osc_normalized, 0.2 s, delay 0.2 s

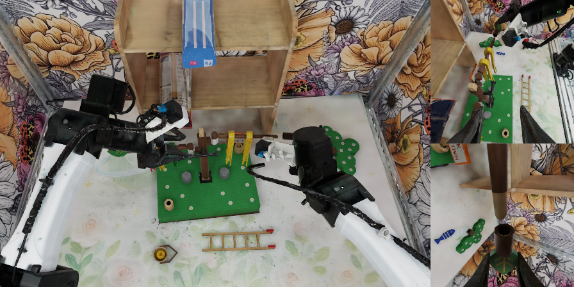R 412 -213 268, 86 -14 -49, 49 -6 87, 33. L 354 75 335, 14 -82 -56, -99 -17 0, 45. Camera -8 14 926, 53 -2 -85, -2 -100 1

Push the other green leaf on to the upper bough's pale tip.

[-0.003, 0.021, 0.006, 0.001, -0.003, 0.019, 0.39, 0.000, 0.000, 0.000, 0.000, 0.000, 0.000, 0.02]
